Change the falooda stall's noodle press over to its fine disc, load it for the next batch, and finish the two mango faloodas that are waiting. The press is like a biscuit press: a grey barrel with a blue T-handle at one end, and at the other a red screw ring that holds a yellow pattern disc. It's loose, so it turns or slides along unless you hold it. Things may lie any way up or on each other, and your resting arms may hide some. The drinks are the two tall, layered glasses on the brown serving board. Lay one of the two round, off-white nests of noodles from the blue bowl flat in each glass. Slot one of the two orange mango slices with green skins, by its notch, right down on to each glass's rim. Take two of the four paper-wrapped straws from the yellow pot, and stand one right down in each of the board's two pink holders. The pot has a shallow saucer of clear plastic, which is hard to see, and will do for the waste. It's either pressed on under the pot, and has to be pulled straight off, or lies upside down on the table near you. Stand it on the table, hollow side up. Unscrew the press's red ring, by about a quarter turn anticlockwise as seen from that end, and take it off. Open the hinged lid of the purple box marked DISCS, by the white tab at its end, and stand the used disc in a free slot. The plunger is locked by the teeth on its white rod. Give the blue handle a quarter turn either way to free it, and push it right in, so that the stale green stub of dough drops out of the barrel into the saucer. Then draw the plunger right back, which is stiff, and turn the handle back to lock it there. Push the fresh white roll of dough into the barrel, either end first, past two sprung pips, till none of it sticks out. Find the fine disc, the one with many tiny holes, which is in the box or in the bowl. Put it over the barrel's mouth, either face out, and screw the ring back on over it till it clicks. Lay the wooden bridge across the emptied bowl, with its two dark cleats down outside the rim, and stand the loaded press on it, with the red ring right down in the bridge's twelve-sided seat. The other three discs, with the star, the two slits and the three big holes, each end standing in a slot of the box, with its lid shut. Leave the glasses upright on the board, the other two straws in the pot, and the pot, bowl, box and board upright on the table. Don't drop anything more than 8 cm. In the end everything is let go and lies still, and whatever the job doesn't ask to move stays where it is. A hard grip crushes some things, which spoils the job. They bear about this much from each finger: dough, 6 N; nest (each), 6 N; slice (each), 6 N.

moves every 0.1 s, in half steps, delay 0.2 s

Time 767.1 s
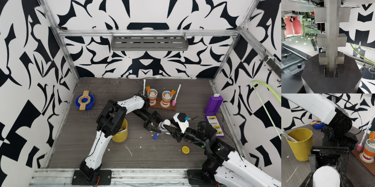C551 R536666336421522557558500581034 L537685336578507438562499578048

R498508499499500497500
R497516501495500496500
R494526504492500493500
R495534507490500492500
R493536508489500491500
R495534507490500492500
R497530503492500493500
R497528501494500493500 L503496497
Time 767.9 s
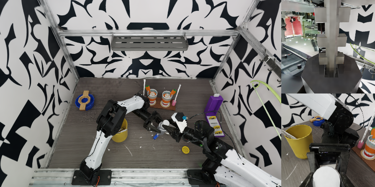C551 R535669337421526556558501581034 L536685336578508438562500578048

R501526498493498495500 L503494497
R500526500494500493500 L503494497
R501526498494500493500 L503494497
R501526498494500493500 L503494497
R500526500493500495500 L503494497
